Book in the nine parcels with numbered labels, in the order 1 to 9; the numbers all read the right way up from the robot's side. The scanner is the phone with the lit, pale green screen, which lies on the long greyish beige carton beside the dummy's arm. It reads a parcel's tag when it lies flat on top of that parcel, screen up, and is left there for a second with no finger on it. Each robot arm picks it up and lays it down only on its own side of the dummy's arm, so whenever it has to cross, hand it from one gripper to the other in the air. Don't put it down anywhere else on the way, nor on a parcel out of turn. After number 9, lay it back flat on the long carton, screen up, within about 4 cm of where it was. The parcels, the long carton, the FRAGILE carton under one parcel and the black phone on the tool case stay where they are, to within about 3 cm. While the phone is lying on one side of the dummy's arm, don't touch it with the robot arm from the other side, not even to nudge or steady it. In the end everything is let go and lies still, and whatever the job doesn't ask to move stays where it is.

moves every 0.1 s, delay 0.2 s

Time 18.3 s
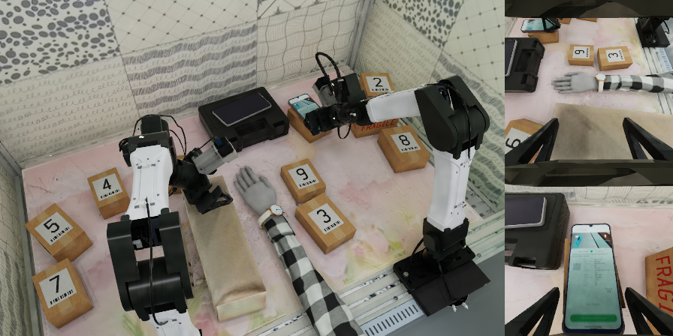C552 R554716466466572561588500548091 L487687382563572528543498410091

hold
R501498500
R501498500
R500497501
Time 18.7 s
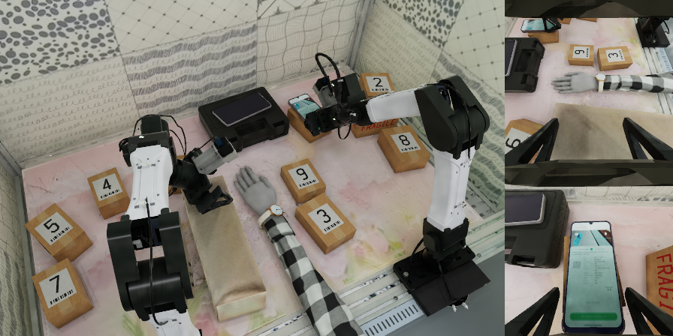C552 R554716466467572560588500548091 L487687382563572528543498410091

R500496501
R499496502
R499496502
R499496502
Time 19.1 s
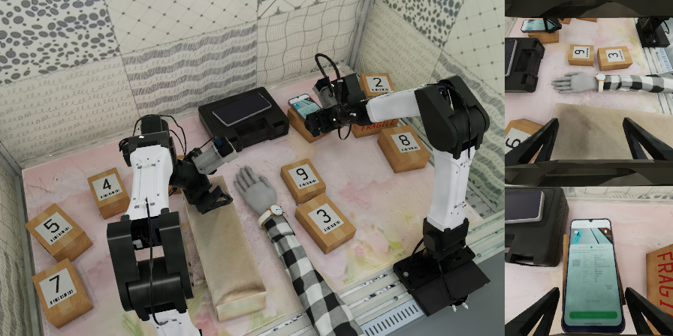C552 R554716465467573560588500548091 L487687382563572528543498410091

R499496502
R499496502
R499496502
R499496502
R499496502
R499497501
R500498501
hold
